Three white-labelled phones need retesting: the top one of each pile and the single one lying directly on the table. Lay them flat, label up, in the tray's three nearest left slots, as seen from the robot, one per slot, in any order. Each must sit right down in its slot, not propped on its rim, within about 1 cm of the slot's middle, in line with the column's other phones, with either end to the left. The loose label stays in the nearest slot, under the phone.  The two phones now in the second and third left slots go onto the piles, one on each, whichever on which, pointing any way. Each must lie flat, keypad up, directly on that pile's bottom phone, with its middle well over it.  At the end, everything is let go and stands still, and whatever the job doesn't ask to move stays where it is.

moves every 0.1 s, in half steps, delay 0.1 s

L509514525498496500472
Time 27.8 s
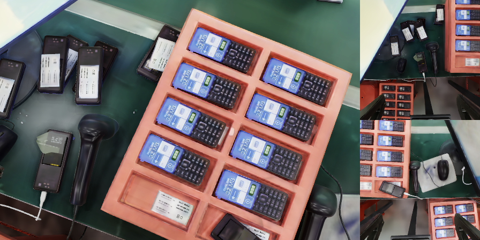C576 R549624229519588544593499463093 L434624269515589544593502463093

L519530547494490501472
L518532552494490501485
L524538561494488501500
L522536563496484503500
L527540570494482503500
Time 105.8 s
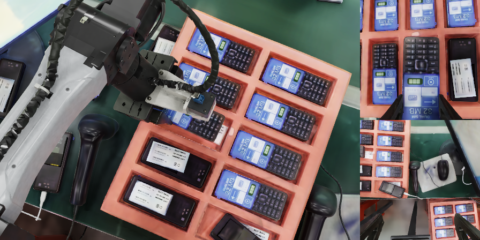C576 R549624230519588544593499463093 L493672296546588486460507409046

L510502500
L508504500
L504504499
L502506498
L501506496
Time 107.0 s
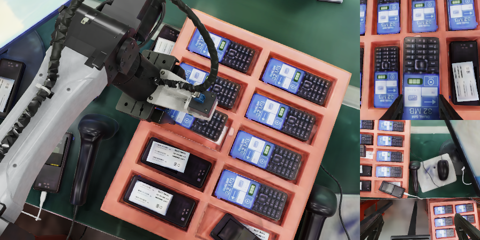C576 R549624230519588544593499463093 L495672296548586486460508409046

L441482521498456502490
L429478536502450502490
L427484542505448503490
L429494544505448505490
L431500543505446505490
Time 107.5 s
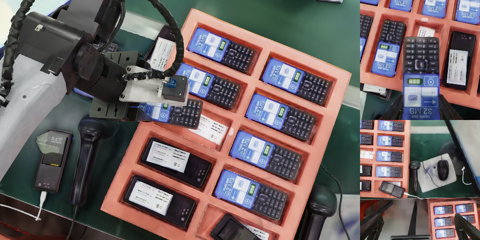C576 R549624230519588544593499463093 L482670298550586496488503401046

L429502544503446506490
L427498544505446505490
L427494546505446507490
L425494545505446507490
L425494545505444507490
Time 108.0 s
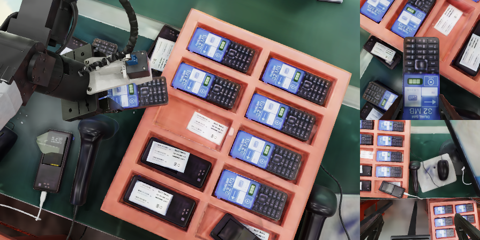C576 R549624230519588544593499463093 L468670302547587510521500402046

L423496545505444505490
L421498545503444506490
L421496545503444506490
L421496545503444506490
L420496541503444506490
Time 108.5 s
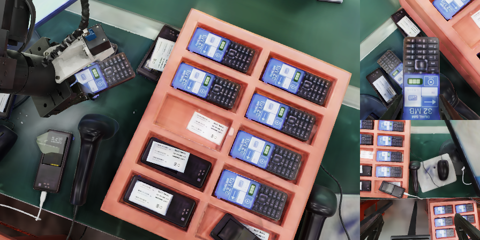C576 R549624230519588544593499463093 L455671307541588523552498415046

L418496542505444507490
L418504542505444507490
L418512542505444507490
L428528540505444507490
L436540538505444507490
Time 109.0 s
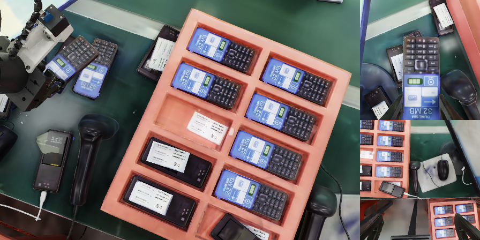C576 R549624230519588544593499463093 L443673311532589531575497433046

L455528533507458507490
L467528533509462506490
L474526533511466506490
L477532529509468506490
L479524528509474506490
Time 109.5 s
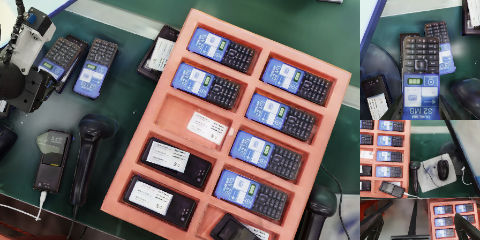C576 R549624230519588544593499463093 L437682312523590536589495454046

L481518530510482508490
L483518530510488508490
L484522523508492509490
L485528519506494509490
L487532519506494509490
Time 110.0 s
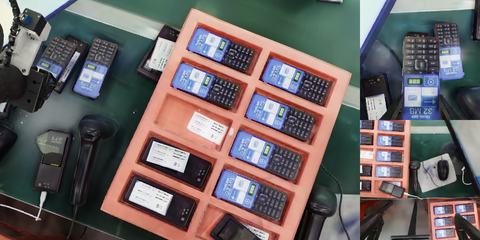C576 R549624230519588544593499463093 L436683313521590539591496460046

L487534519504494509490
L487532519504496509490
L487528519504496509490
L489526516501496508490
L488526514501496508490
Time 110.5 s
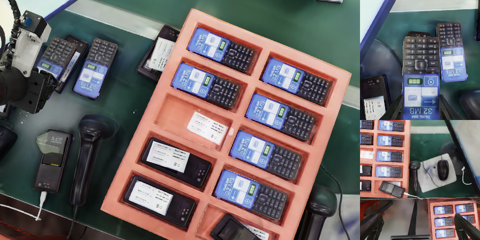C576 R549624230519588544593499463093 L436685314521589541592497461046

L488526514501496508490
L488526514501496508490
L490522510500498508490
L491514508501498506490
L495502505
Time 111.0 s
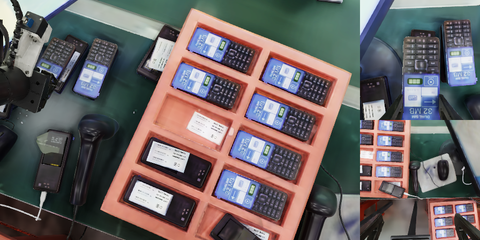C576 R549624230519588544593499463093 L435689315517590541592499462046

L499496504
hold
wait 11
L510502510
L516506519
L519510527
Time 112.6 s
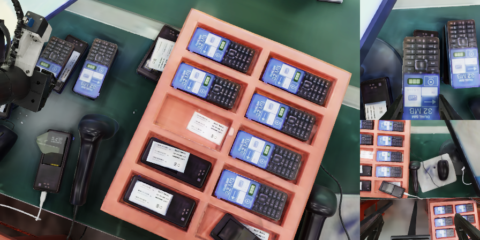C576 R549624230519588544593499463093 L435689315517589542592501462046

L514510530
L505512526
L500514520
L497516519
L497518519
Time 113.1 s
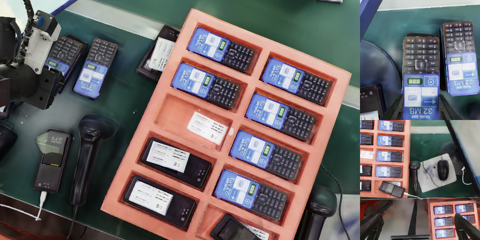C576 R549624230519588544593499463093 L438691317517590541592500461046

L499520516
L498524513
L498522511
L497522507
L497520505
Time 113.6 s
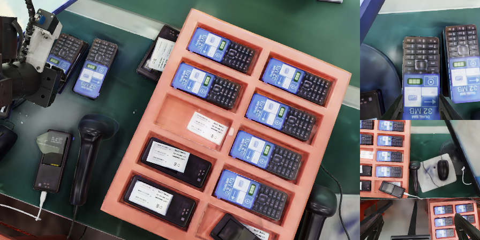C576 R549624230519588544593499463093 L438692319517589542592501461046

L497518505
L496518503
L496518503
L496514503
L496508503
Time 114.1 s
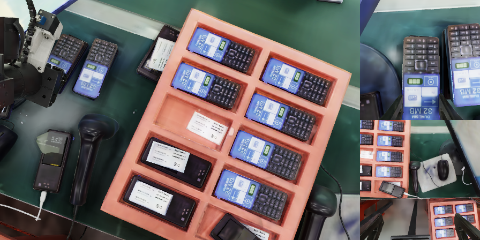C576 R549624230519588544593499463093 L438694319517589542592500461046

hold
hold
hold
hold
hold
L500498500500500500514
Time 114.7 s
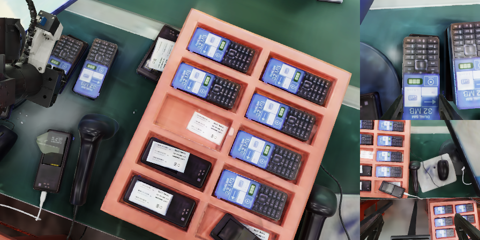C576 R549624230519588544593499463093 L437695319517589542592501462046

L500498500500500500513
L500498500500500500509
hold
hold
hold
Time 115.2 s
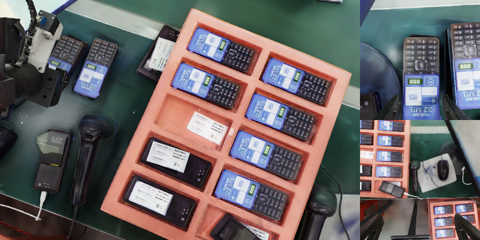C576 R549624230519588544593499463093 L437695319517589542592501462057

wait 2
L500486500
L500474500
L500460500
L500444502
L528442499495504493460
L558442497490506488460
L556454496492506487460
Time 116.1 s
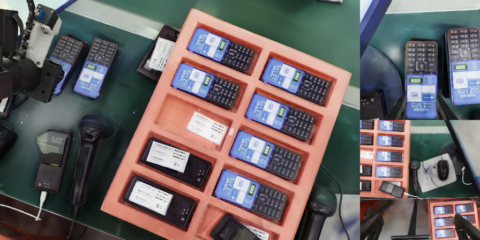C576 R549624230519588544593499463093 L439689321517590540592499462019

L573476488485508485481
L577502477479506484495
L588508479474506482500
L600510481474508480500
L602506481474508479500
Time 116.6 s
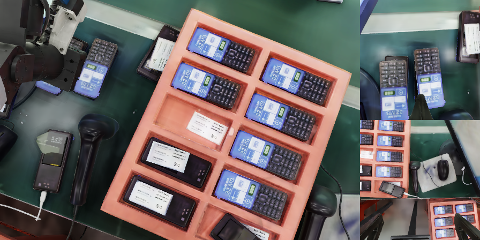C576 R549624230519588544593499463093 L453685321526590535590490458000

L598506482474508479500
L596504480472508479500
L596506480472508479500
L591506477472506481500
L579514475472506483500
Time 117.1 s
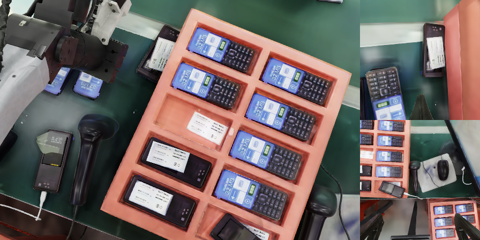C576 R549624230519588544593499463093 L472685322538590523586476455000

L564520474475506484500
L550524476477504486500
L541522478479504488500
L529514482484504491500
L524512485488504492500
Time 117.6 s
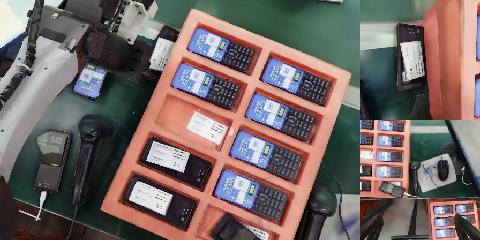C576 R549624230519588544593499463093 L482688321545588513583464457000

L517514485488504492500
L515520485489504494500
L514524487489504494500
L514524487489504494500
L514522489490504492500
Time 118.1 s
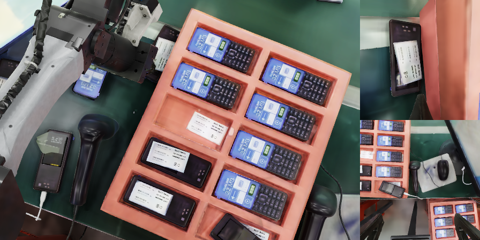C576 R549624230519588544593499463093 L484691320547588509582461458000

L512514490493504493500
L511508492493504493500
L509504494495504495500
L509504494495504495500
L506504491495502497500
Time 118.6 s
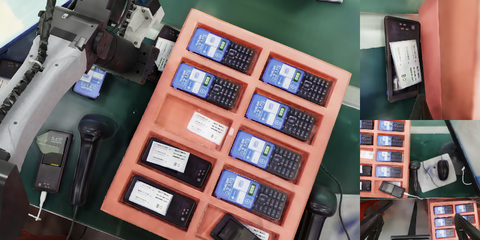C576 R549624230519588544593499463093 L485693320548587508581459458000

L506504491495502497500
L504506491495502497500
L502506491
L503506493
L501504496
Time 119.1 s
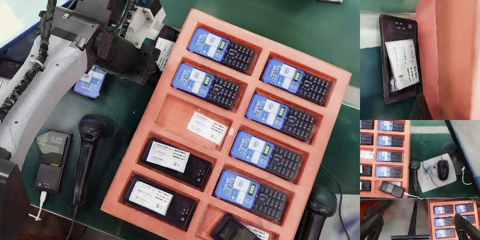C576 R549624230519588544593499463093 L485693320550587506580457458000

hold
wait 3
L507506495
L517510491
L516518489
L513526492
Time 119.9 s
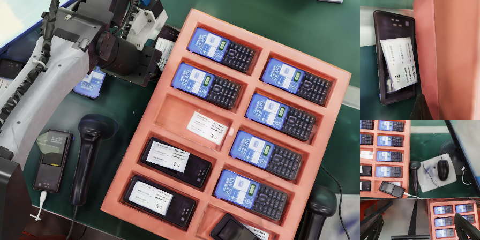C576 R549624230519588544593499463093 L487694319550587505579457457000

L506526497
L501522504
L499518504
L497518505
L489516506
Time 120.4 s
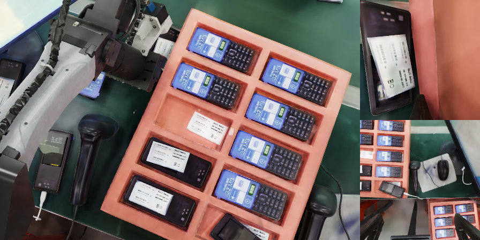C576 R549624230519588544593499463093 L488696318550586505579457457000

L479514508
L470512512
L464510513
L458508516
L454506517
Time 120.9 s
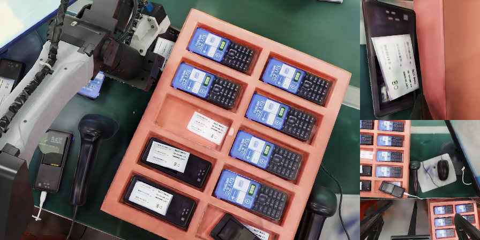C576 R549624230519588544593499463093 L487697318551586505579456457000

L456508516
L461508518501498506500
L468498514501498508500
L474488511501498508500
L478470514510502510540
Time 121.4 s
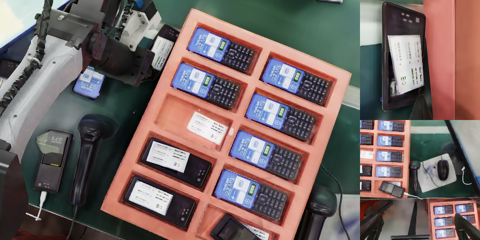C576 R549624230519588544593499463093 L483697320552585504578454457000

L483454519518508511540
L487452527529516513540
L482454534537520515528
L487456537543524514520
L489456541551526513508
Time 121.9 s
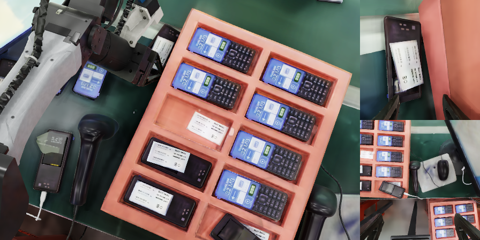C576 R549624230519588544593499463093 L482694322549587507576461448060

L492460546555526510500
L496458543556528508500
L501456547558526503500
L503454546555526502500
L504452544551522499500
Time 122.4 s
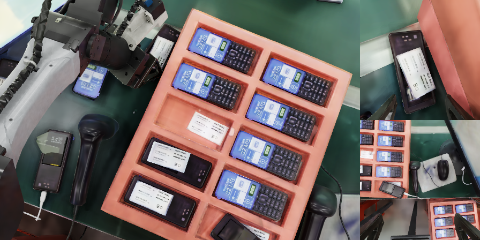C576 R549624230519588544593499463093 L481696325547587517567478430064

L504452544548518497500
L504454542546516497500
L503454540544516496500
L501448538538512497500
L500444533530508496500
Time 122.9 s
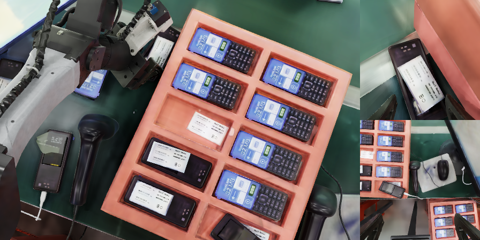C576 R549624230519588544593499463093 L482698328550583526558490419064

L497444529524502498500
L496446523520500498500
L496448521518500499500
L493448520518498497500
L495454517516498497500
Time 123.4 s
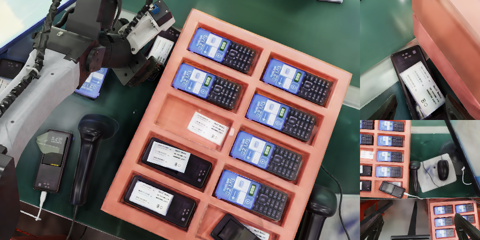C576 R549624230519588544593499463093 L483696330551581529556495417065

L496468513512498498500
L498488509
L496508501
L495516495
L497514494
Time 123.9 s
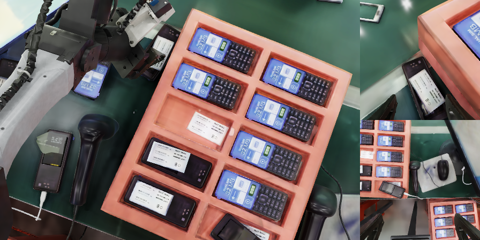C576 R549624230519588544593499463093 L483690332552577535556500417065

L498508498
L498506500
L498504500
L500504500
L500504500
L500504500
L500504500
L500504500
L500504500
L500504500
hold
L500504500
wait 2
L502508500490488500495
L504514499483478497495
L506520499477468496500
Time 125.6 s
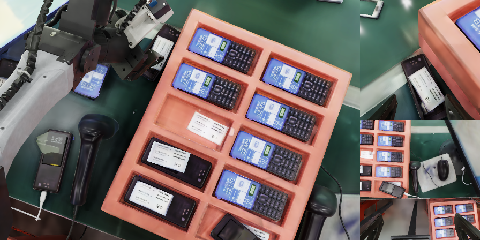C576 R549624230519588544593499463093 L482691332552578535558499418063

L506526497473462495500
L504528497470458493500
L509528494470458493500
L511520494478470494500
L511514494485482497500
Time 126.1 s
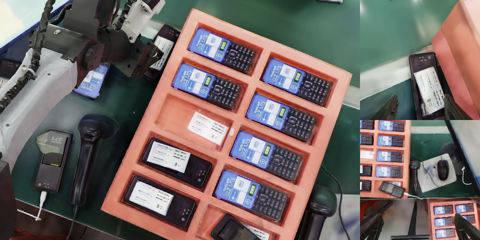C576 R549624230519588544593499463093 L482694333547581535575484436061

L509510494492490500500
L509508496496494501500
L509508494
L509508494
L509508494
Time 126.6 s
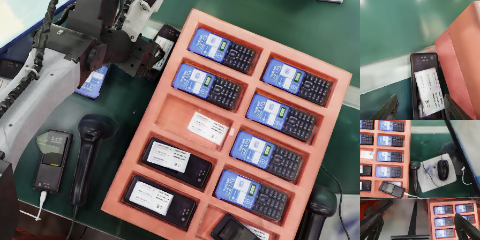C576 R549624230519588544593499463093 L482694333546582535578482440061

L506508497
L502506500
L498506500
hold
hold
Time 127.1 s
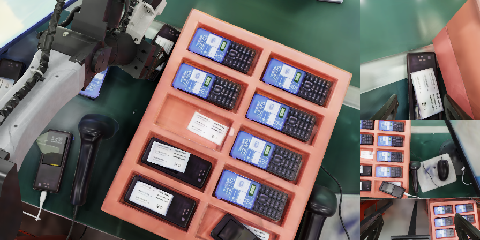C576 R549624230519588544593499463093 L483695332545582534578482440061

hold
L504500499
L507502497502504502500
L507506497
L507508497
L504514497
L502518498
L501524496
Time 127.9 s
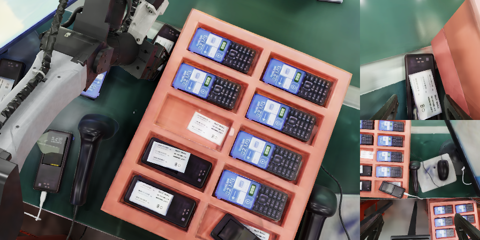C576 R549624230519588544593499463093 L484695332545582535578483440061

L501528494
L499524494
L499518494
L501512494
L501510494
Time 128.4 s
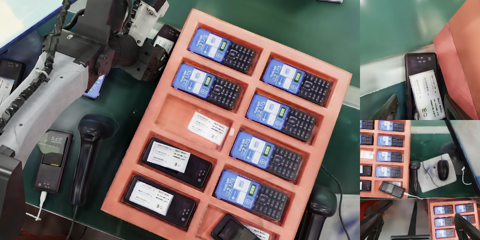C576 R549624230519588544593499463093 L484697332545582535578483440061

L499510494
L499512494
L499508494
L501504496
L502502498
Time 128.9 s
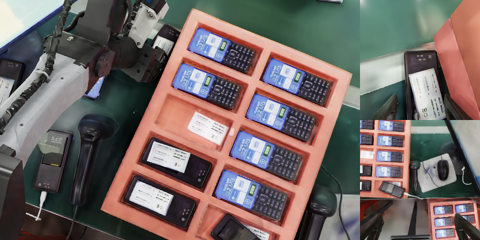C576 R549624230519588544593499463093 L484699332545582534578483439061

hold
hold
hold
hold
L500502498501498504500
L500504500503498506500
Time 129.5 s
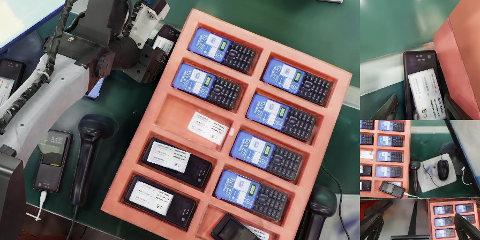C576 R549624230519588544593499463093 L484699332545582535577483439061

L498504500506496509493
L496506499506496509493
L493504497506494511500
L489502496507492513500
L483500497507492515500
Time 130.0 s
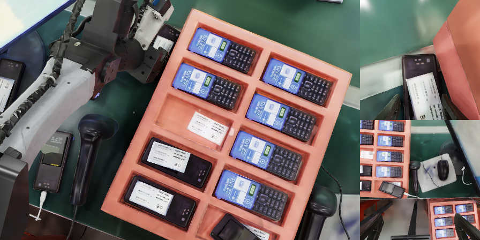C576 R549624230519588544593499463093 L485699333541582540578491439055

L480496500505490515500
L478496502505490515500
L478494502503490516500
L480492500502492512500
L483492497501494508500
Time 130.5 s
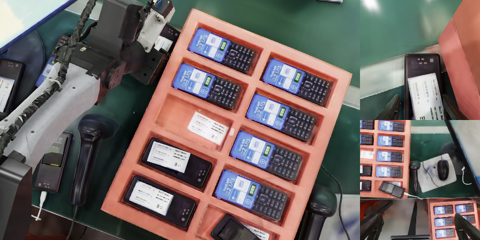C576 R549624230519588544593499463093 L484700333535583544581498441055

L485492497499496506500
L485490497
L485492497
L487492496
L487492496
